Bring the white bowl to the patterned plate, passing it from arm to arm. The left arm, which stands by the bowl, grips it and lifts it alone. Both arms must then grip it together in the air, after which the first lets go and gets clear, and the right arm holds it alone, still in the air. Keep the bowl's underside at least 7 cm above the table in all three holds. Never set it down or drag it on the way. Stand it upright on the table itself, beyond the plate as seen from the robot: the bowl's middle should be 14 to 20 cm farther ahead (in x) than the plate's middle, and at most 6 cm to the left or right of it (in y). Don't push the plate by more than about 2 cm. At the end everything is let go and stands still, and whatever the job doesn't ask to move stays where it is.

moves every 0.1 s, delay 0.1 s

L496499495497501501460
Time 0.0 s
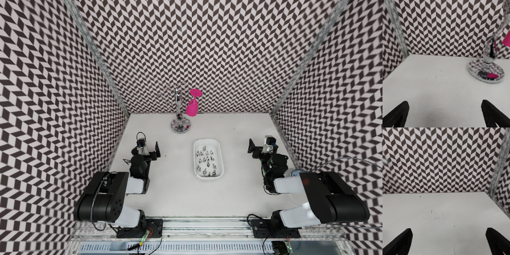C551 R589665363503500600600498497092 L440664357496514599600500504092

L492497491494501502460
L485494480488503505473
L481494471483505508493
L477502459473508510500
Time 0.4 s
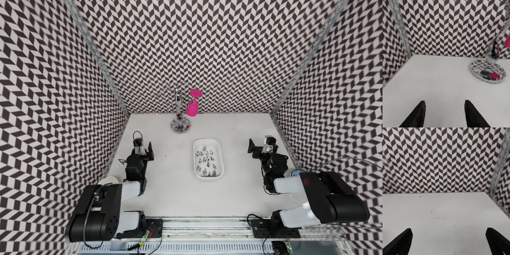C551 R589665363503500600600498497092 L436659354495516599600502505048

L476511451465510512500
L479517445459512512500
L484522438456514511500
L489528432454515509500
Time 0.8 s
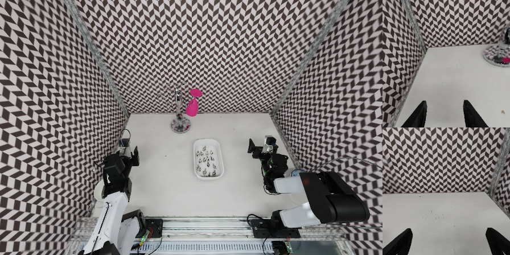C551 R589665363503500600600498497092 L422652340491539592598518502046

L493528427454516508500
L497524425457517508500
L500518424459517508500
L502518424461517507500
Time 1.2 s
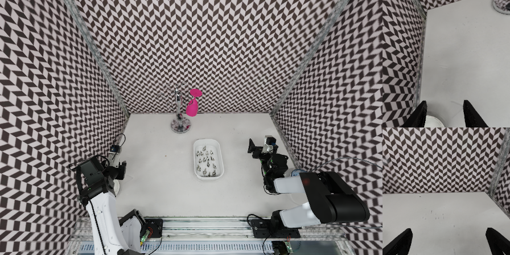C551 R589665363503500600600498497092 L414656323489568572596526490046

L503517424462517507500
L504517431465516507500
L505516439468515507500
L506514452474513506500
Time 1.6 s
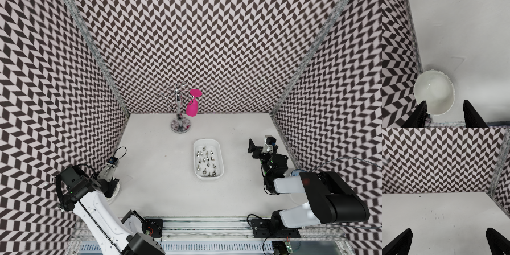C551 R589665363503500600600498497092 L411661303488588547592527472046

L504513461478511505500
L504510473484508504500
L504510481489506503500
L504508487493503501500
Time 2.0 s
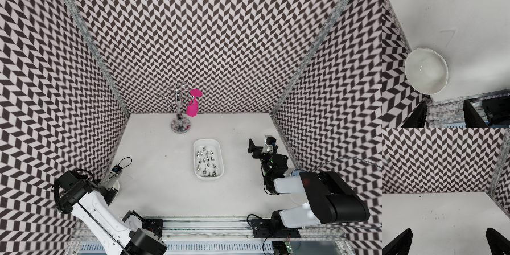C551 R589665363503500600600498497092 L411665293486594531587526459046

L505507491495502499500
L505504493496501499500
L505503494497501498500
L505503495497501498500
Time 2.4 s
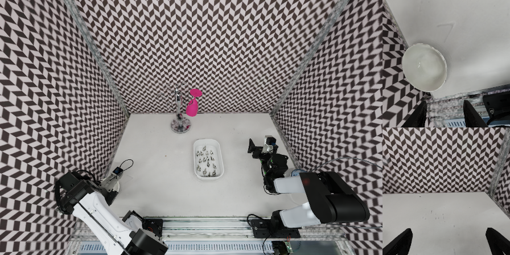C551 R589665363503500600600498497092 L411666292485595528586526457046

L506503495498501498500
L506503495498501498500
L506503495498501498500
L506503496498501498500
L506503496498501498500
L506503496498501498500
L506503495498501498500
L506503495498501498500
L506503495498501498500
L506503496498501498500
L506503496498501498500
L506503495498500498500
L506503495498500498500
L506503495498500498500
L506503496498501498500
L506503496498501498500
L506503496498500497500
L506503495498500497500
L506503495498500498500
L506503496498501498500
L503509498498501497500
L500515500498500497500
L496526504498500498500
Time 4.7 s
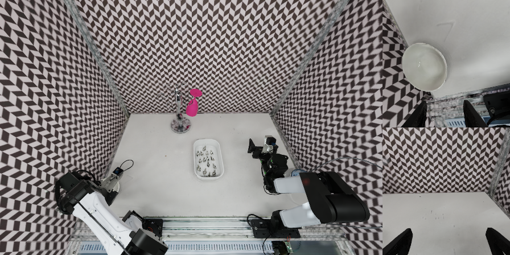C551 R589665363503500600600498497092 L410667291485595527586527456046

L493532508
L490537510
L489536512
L489532512
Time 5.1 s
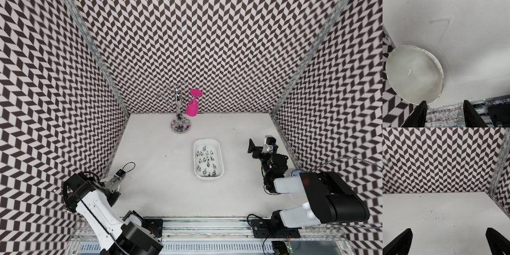C551 R589665363503500600600498497092 L409680293489596524587521455046

L489527512502499502500
L491521510
L493517508
L496512506
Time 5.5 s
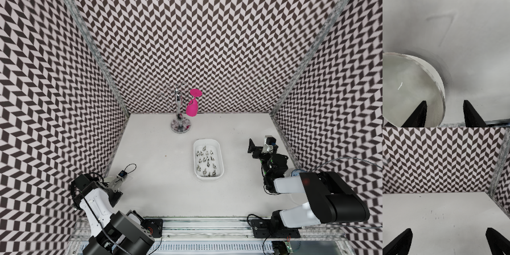C551 R589665363503500600600498497092 L406688296487596525586523455046

L497509504
L500506502
L502504500
L503503498
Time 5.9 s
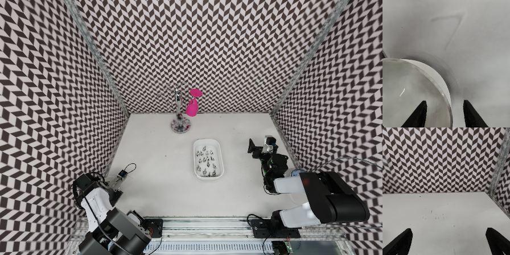C551 R589665363503500600600498497092 L405689298486595527586525456046

L504503497
L505504497
L505504496
L505504496
L505504496
L505504496
L505504496
L505504496
L505504496
L505503497
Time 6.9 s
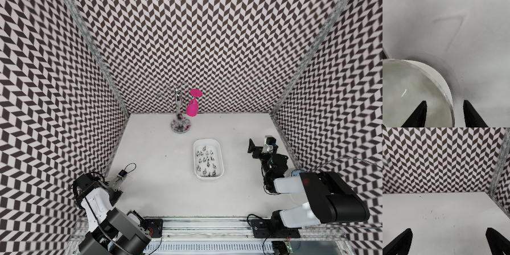C551 R589665363503500600600498497092 L405690298485595527586526456046

L504502497
L504502498
L503502498
L503501498
L503501498
L503501498
L503501498
L503501498
L502501499
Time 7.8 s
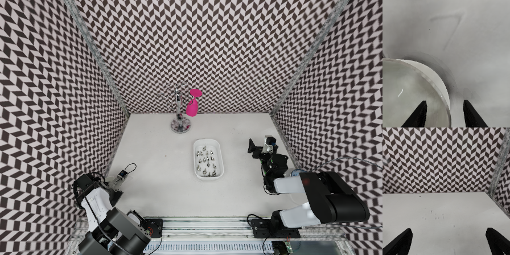C551 R589665363503500600600498497092 L405690297486596526586525456046

L502501499
L502501499
L502501499
R500500500500500500460 L502500499499500500460
R500500500500500500460 L501500499499500500460
R500500500500500500473 L501500499500500500475
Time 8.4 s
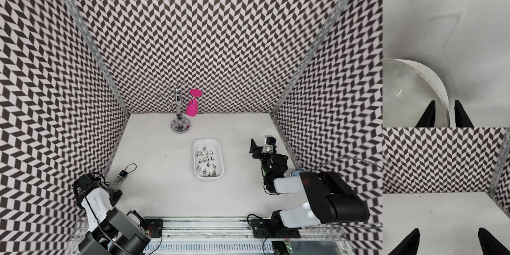C551 R589665363503500600600498497063 L405690297486596526586524456016

R500500500500500500493 L501500499500500500494
L501500499500500500494
L501500500500500500494
hold
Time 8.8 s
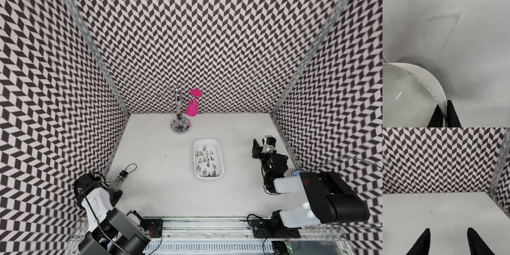C551 R589665363503500600600498497047 L405690297486596526586524456006

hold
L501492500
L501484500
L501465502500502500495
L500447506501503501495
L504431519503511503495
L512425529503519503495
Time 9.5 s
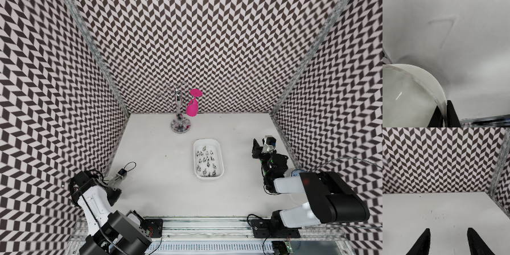C551 R589665363503500600600498497047 L406679299488596525585523453004

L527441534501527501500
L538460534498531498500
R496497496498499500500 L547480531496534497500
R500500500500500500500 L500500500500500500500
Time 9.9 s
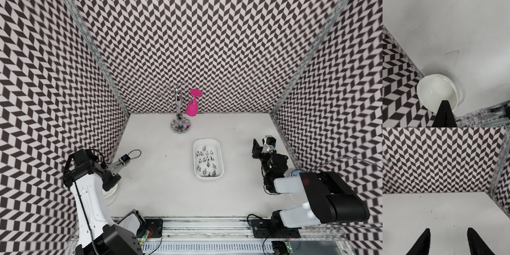C551 R589665363503501600600498497047 L416663310495596529566525429000

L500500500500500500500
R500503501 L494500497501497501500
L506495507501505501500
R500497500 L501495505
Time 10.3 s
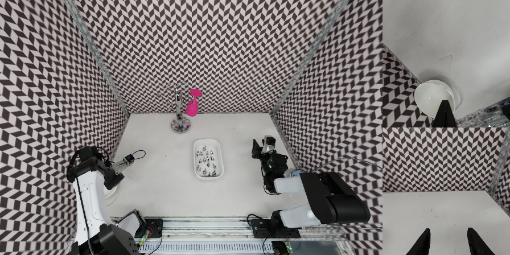C551 R589665363503502600600498497047 L416664309495596528566524429000

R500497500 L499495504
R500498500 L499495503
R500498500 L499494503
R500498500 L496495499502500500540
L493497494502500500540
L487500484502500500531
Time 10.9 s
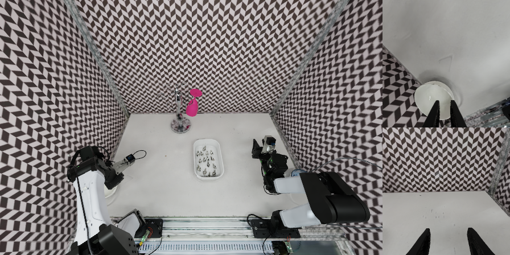C551 R589665363503501600600498497047 L415665308495596528567524430039

L484503476502500500507
L481510468502498500500
L479514465503497499500
L481527476503495499500
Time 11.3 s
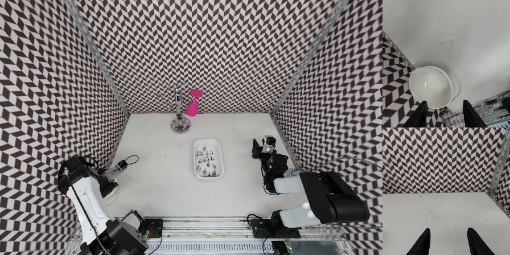C551 R589664363503500600600498497047 L407668298492596526574523437045

L483536491504493500500
L488540508505498501500
L487537516506499502500
L485528520506500504500
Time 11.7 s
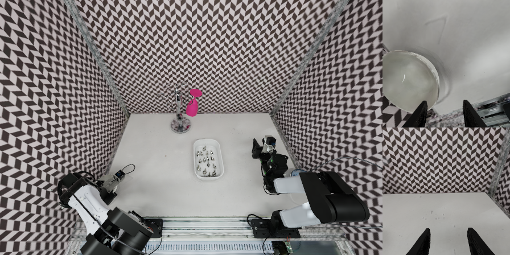C551 R589664363503500600600498497047 L405682294494597523579519442045

L485521520507500504500
L487513518506500504500
L490509514505500503500
L493503511505500503500
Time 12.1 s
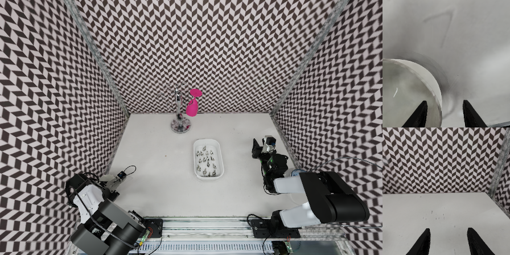C551 R589664363503500600600498497046 L403689297492596525579521442045

L496500508504500502500
L498499506503500501500
L499498506
L499498505
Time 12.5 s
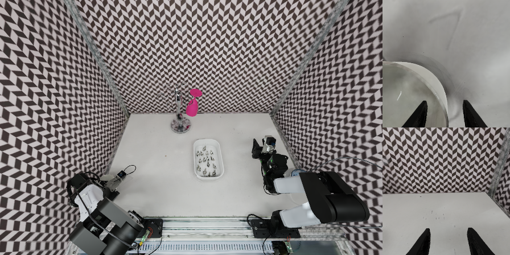C551 R589664363503500600600498497046 L402690298490596527579524443045

L500498504
L500498503
L500498503
L500498503
L500498503
L500498504
L500499503
L499498503
L500498503
L500499503
L500499503
L500499503
L500499503
L500499503
L500499503
L500499502
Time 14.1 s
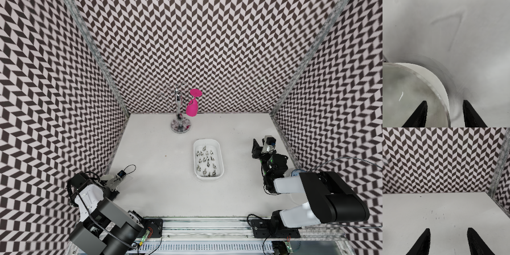C551 R589664363503500600600498497046 L401690299490596528579525443045

hold
hold
hold
L500499500500501500460
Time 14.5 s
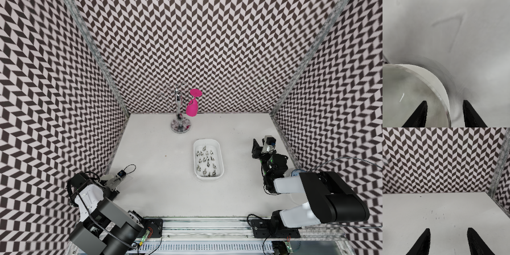C551 R589664363503500600600498497046 L402690299490595529579525443045

L500499500500501500460
L499499500500501500475
L499499500500500500495
L499499501500501500495
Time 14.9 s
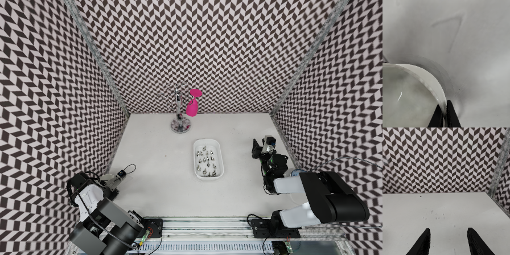C551 R589664363503500600600498497046 L402690299491595529579525443006

L499499501500501500495
L499491501
L499483500
L500464503500502501495
L500447505501503502495
L507430518502511503495
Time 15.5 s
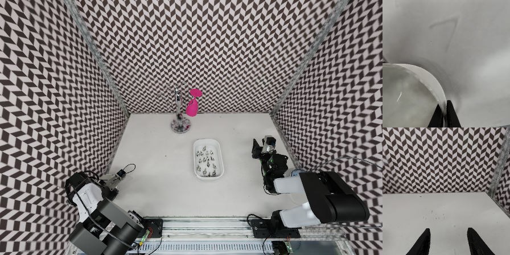C551 R589664363503500600600498497046 L402683299493596527579522442006

L517425526502518503495
R497498496497499500500 L535439535500527500495
R493495492495499501500 L546456537498531499495
R485487483491498502500 L556475535497534498495
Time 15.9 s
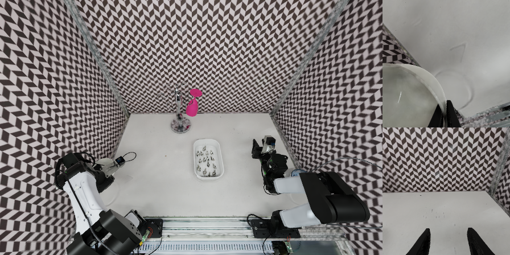C551 R588665362502503600600498498046 L409663311497595532561528426006

R480483476487497503500 L557484533497534499495
R475485467480497504500 L559486529499534501495
R473491462474497504500 L559485529501534502495
R470498458468498504500 L562486525503534502495
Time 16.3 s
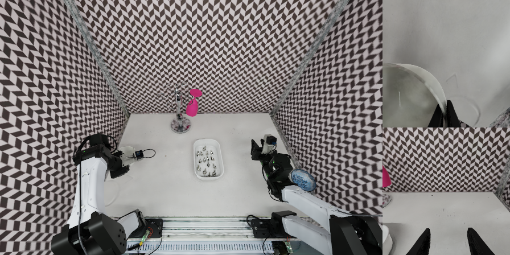C551 R577652353494508599600502506046 L430660319511596526528522406006

R471506454465499502500 L563487521503534502495
R473512451463499501500 L566489514503534502495
R476512449463500500500 L568490510504534502495
R478507447466501500500 L570490502504534502495
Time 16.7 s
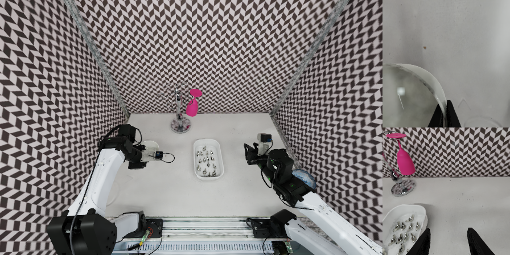C551 R561649339483536592599508515046 L451659321521596519490521403006

R477502447468502501500 L571490497504534501495
R477503448470503501500 L571490490505534501495
R478502449470503500500 L570491484505534501495
R477501451471503501500 L569492476505534500495
